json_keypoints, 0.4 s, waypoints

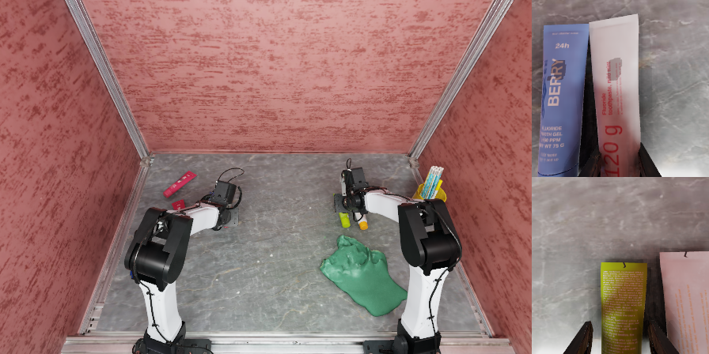R 478 -225 25, 49 2 -87, 5 -100 0, 46. L 422 203 20, 49 0 -87, 1 -100 0, 26. Camera -113 64 898, 64 0 -77, 0 -100 1
{"right": {"points": [418.6, -228.3, 129.1, 476.2, -192.4, 24.7, 479.7, -258.5, 24.9]}, "left": {"points": [363.5, 202.3, 124.4, 422.1, 179.5, 19.6, 421.5, 225.9, 19.5]}}

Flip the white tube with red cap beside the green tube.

{"right": {"points": [403.1, -225.5, 190.5, 466.9, -154.5, 103.9, 471.1, -246.6, 83.0]}, "left": {"points": [359.7, 210.0, 182.4, 424.9, 178.2, 86.2, 424.7, 197.7, 81.8]}}
